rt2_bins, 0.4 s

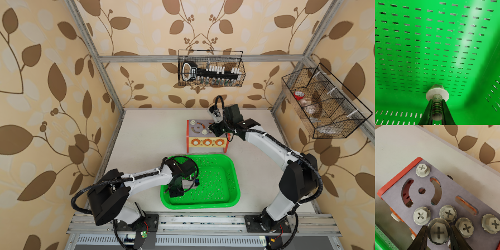R 422 -64 207, 56 46 -69, 64 -77 0, 30. L 137 125 39, 0 1 -100, -99 -17 0, 12. Camera -112 57 875, 63 2 -77, 1 -100 -1

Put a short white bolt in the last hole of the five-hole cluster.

0 128 128 127 128 129 129 255 128 128 128 128 128 128 255
